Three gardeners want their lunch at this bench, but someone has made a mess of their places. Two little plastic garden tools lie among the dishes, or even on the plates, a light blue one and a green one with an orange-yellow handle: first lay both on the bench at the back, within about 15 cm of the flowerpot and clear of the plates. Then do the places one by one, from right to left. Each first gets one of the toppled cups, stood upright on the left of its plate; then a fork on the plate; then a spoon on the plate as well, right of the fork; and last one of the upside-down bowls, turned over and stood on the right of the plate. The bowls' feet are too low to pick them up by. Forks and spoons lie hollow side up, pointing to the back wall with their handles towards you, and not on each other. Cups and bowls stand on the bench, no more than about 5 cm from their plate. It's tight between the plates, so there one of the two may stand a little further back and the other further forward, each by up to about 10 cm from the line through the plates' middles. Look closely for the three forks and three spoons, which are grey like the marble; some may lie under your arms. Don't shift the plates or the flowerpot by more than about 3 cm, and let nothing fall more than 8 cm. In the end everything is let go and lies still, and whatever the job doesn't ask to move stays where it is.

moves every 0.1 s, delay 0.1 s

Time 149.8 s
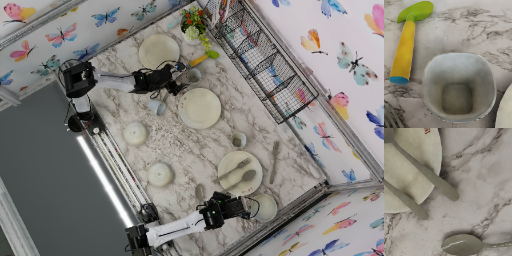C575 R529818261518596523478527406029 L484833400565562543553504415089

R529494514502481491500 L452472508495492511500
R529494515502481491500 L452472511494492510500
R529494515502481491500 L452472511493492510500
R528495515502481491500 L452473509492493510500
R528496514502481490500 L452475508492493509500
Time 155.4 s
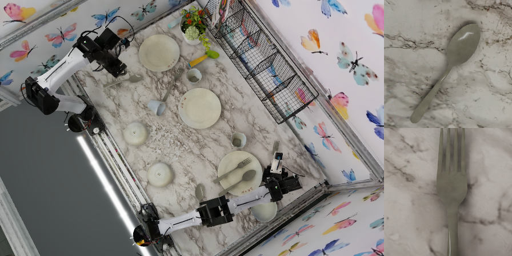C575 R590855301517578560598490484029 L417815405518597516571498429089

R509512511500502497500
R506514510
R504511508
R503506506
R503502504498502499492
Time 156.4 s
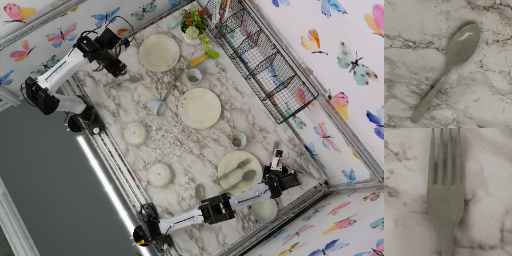C575 R593859304520577561598487484009 L417815405518597516571498429089

R499503500498501501493
R499503499498501501495
R499503499499500501495
R498496498
R498488498
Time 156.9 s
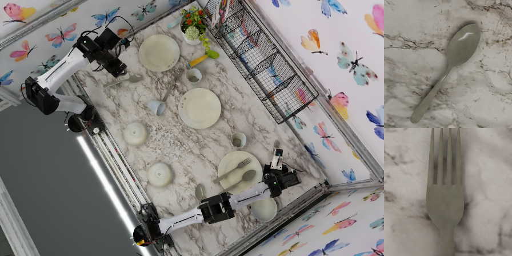C575 R593858305521577560598487483009 L417815405518597516571498429089

R497475495
R497462493
R498465495
R499470496
R501474496502500497492
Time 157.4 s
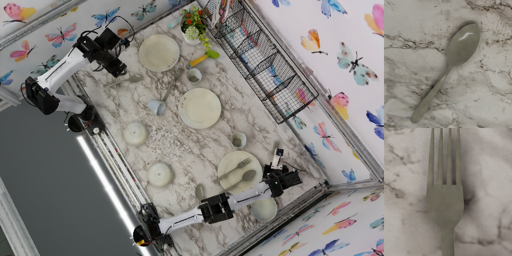C575 R592855304518579558598490483009 L417815405518597516571498429089

R502475497502500497492
R503474497502500496492
R503474498502499496492
R503474498503499496492
R503476500503499496492
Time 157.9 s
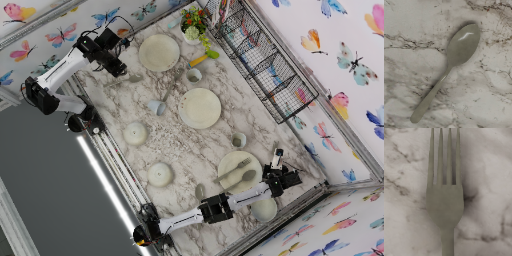C575 R592852303519579558598490483009 L417815405518597516571498429089

R502482500502499497492
R501493500
R499502501
R499506501
R499505502
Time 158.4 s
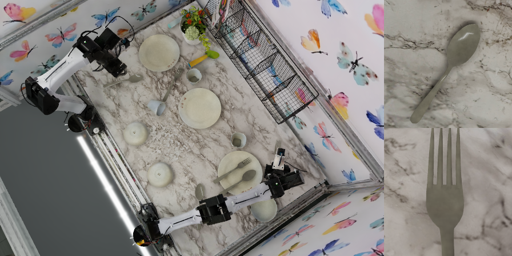C575 R592848303520578559598487483009 L417815405518597516571498429089

R500505501
R500506501
R500506501
R500507500
R499508500
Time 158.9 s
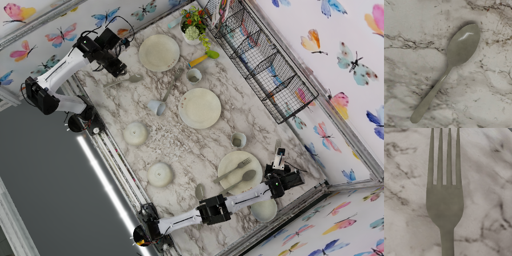C575 R592847303521577560598486483009 L417815405518597516571498429089

R499509500
R499509500
R499508500
R499505500
hold
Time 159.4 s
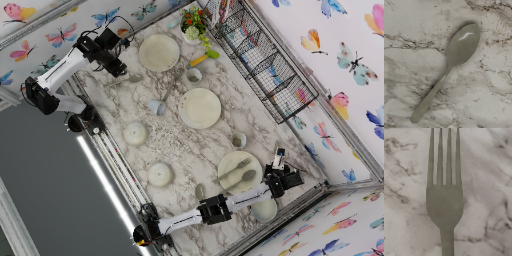C575 R592849303520578560598488484009 L417815405518597516571498429089

hold
hold
R487488507499502501492
R474476514498503503492
R459463520497505504492
R453443528497507501492
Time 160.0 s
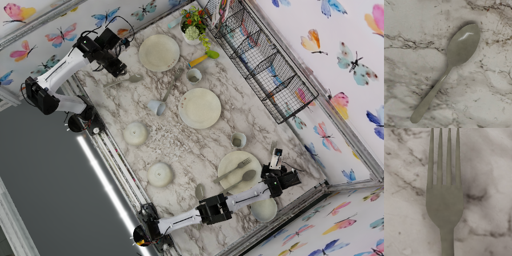C575 R582850306513581557598496482009 L417815405518597516571498429089

R456438527498508499492
R463446521498509498492
R469461514497511499492
R468476510495512501492
R466481510494513502492
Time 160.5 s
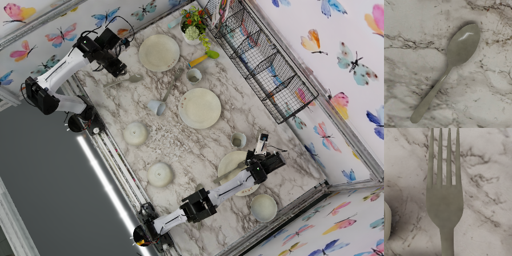C575 R567837315514583554597499477009 L417815405518597516571498429089

R464478514495512501492
R464477517496513500492
R465477517496514499492
R467480517496515499492
R469484519496516498492
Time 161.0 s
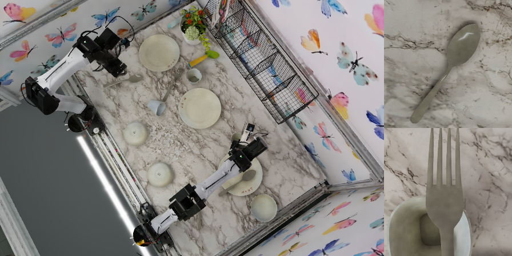C575 R548834325513588545594503467009 L417815405518597516571498429089

R471487521496517498492
R472488521496518498492
R484487512498515497492
R486487513498515496492
R485487516498515495492
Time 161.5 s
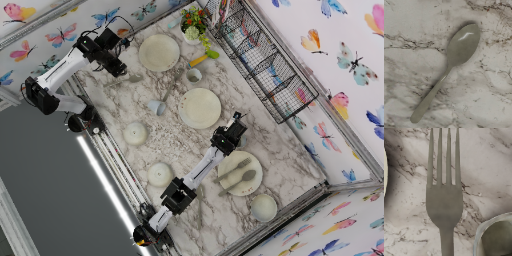C575 R537835335515590540590504457009 L417815405518597516571498429089

R480488521498516495492
R474488529499515495492
R474492530499516495492
R477498528498517496492
R490502514498515496492
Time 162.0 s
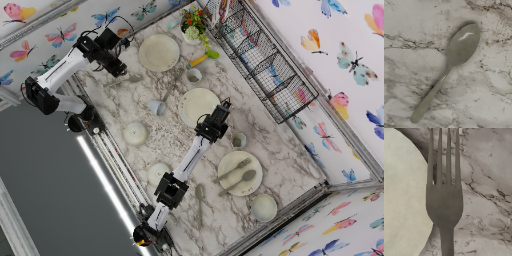C575 R523833348522590537584501446009 L417815405518597516571498429089

R490504513498514496492
R487502515499515495492
R482502523500516494492
R475504528501515493492
R473506528502515493492
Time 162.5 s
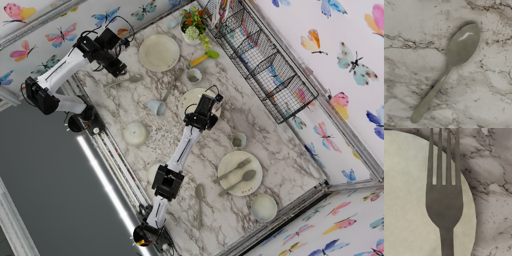C575 R515835357527590534578500437009 L417815405518597516571498429089

R476507525502516492492
R482511523504517491492
R484514522505518491492
R486515522506518491492
R495507518506515491492
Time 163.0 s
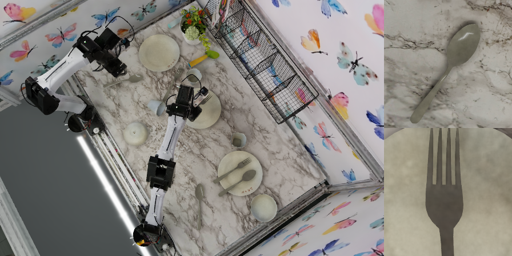C575 R500845368534589531568499427009 L417815405518597516571498429089

R502507514507513491492
R507507510507511491492
R508509510506510491492
R507515507504509492492
R505515504502508493492
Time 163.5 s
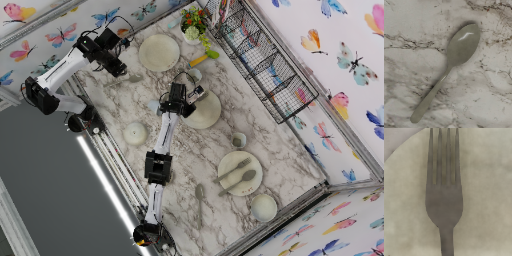C575 R499848372539586533562501422009 L417815405518597516571498429089

R504512502502506493492
R505508500502505493492
R507507499501504493492
R508506499501504493492
R508506500501504493492
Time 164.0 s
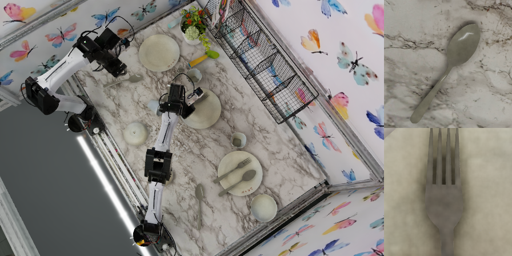C575 R499853372541585533561502421009 L417815405518597516571498429089

R507506499500504494492
R507507498500504494492
R506508497499504494492
R505508497499503495516
R505508496499503495516
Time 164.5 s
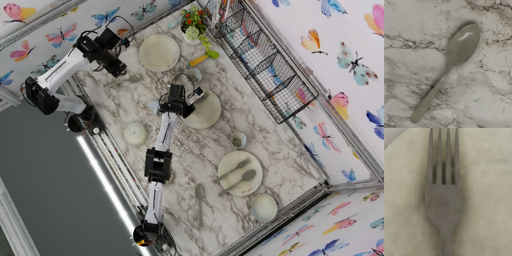C575 R499853373542584534560503420010 L417815405518597516571498429089

R505508495498503495513
R505507495498503495500
R505505496499503495500
R505505496499503495500
R505504496499503495500
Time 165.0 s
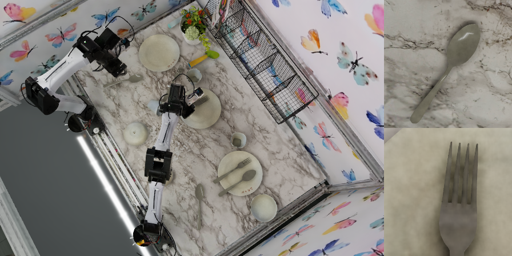C575 R500855372544584533559501420023 L417815405518597516571498429089

R503502498499502496500
hold
hold
hold
hold
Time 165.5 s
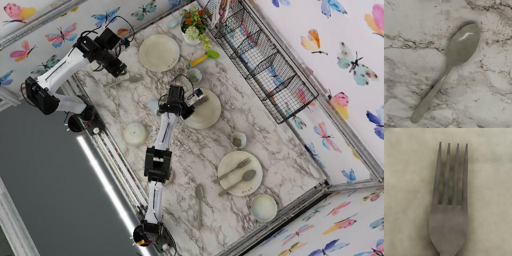C575 R500855372547582532558498419023 L417815405518597516571498429089

hold
R497483495499499501500
R494467490497498501500
R491454472492493502509
R489439459488489503509
R490436453488486504505
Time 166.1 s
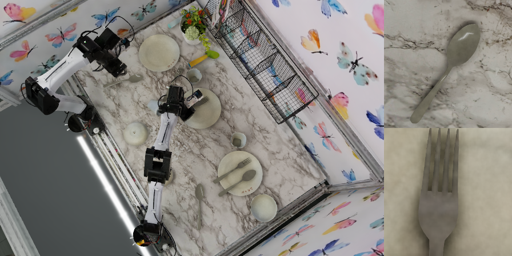C575 R499852366545586525561491421031 L417815405518597516571498429089

R492445451489485505500
R493464450488485506500
R497481448487485508500
R499487449488485508500
R499485449490485508500
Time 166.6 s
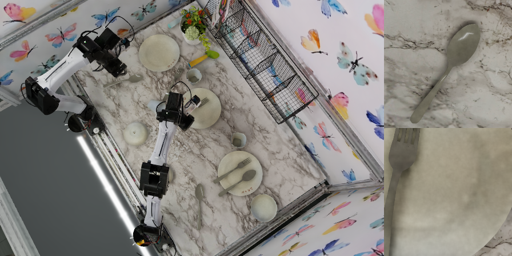C575 R497841348537591518572484433031 L417815405518597516571498429089

R500481451492485508500
R501480454495485508500
R502482454496486509500
R499485468497489507500
R499486470498489507500
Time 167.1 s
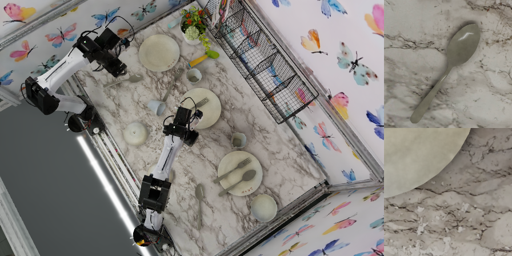C575 R500839329528595511581482444031 L417815405518597516571498429089

R499487466499488507500
R500487456498487509500
R502484468501490507500
R502482471502489506500
R499486467501488507500
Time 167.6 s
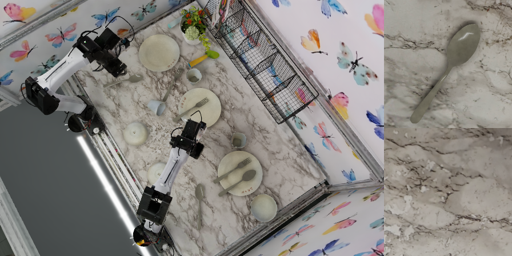C575 R503838316523597509586484452031 L417815405518597516571498429089

R498487458500487508500
R499486469501490507500
R497485469502489507500
R495487466502488507500
R494488457502487508500
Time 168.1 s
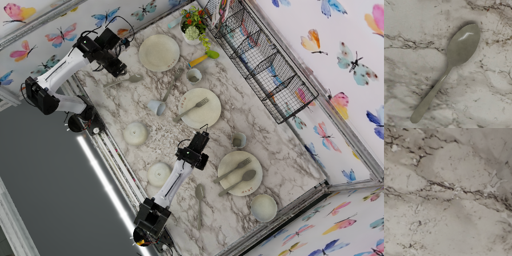C575 R505837303516598509591489461031 L417815405518597516571498429089

R496487468503490506500
R494487469504489506500
R491489467504487507500
R490490458504486508500
R492488470504489507500
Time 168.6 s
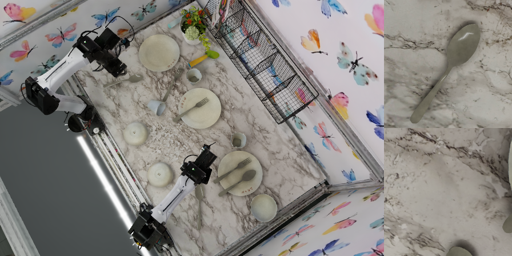C575 R508835287511599511594493467031 L417815405518597516571498429089

R488489471505487506500
R486492468506486507500
R486492459508486507500
R488490471507488505500
R485491474508486505500
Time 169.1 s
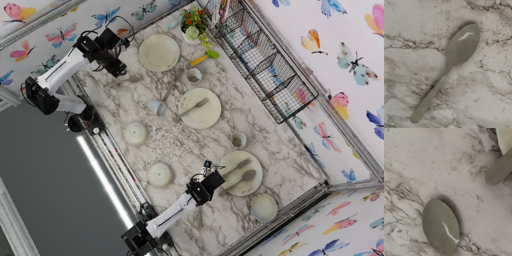C575 R509833271507599514597497476031 L417815405518597516571498429089

R483494473510484505500
R483496465510485505500
R483494475510486504500
R483495484510485502500
R484497488511486502500
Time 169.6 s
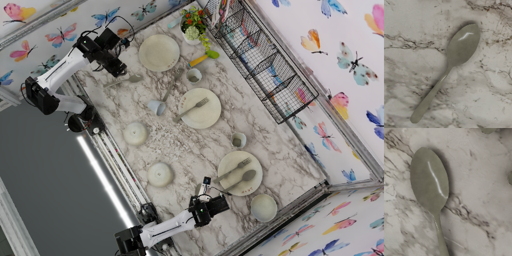C575 R508834258503598520599500485031 L417815405518597516571498429089

R485497487511488502500
R487495490511489501500
R487494495510490501500
R486494498510491501500
R486494499509492501500
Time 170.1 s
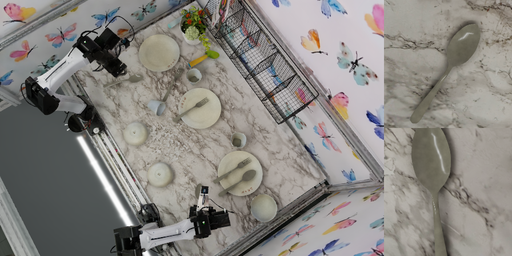C575 R508835252502597524600500492031 L417815405518597516571498429089

R486495500509493502500
R487494500509494502500
R487494500509494502500
R487495503508495502500
R486495506508495503500
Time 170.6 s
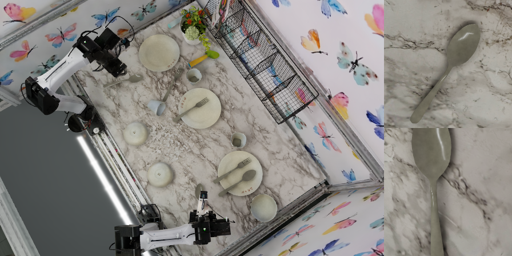C575 R508835248503596527600498496031 L417815405518597516571498429089

R486494509507496503500
R487494508507497503500
R487494508507498503500
R487494508507498503500
R488494507506499503500
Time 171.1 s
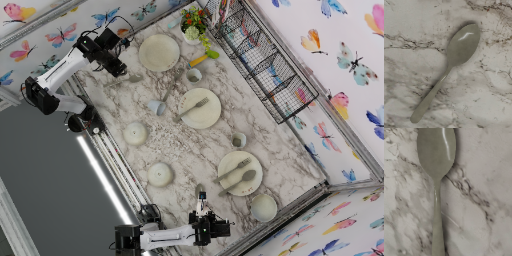C575 R507835249501596529600500498031 L417815405518597516571498429089

R492495506505499502500
R495497504503500501500
R498499502
hold
hold
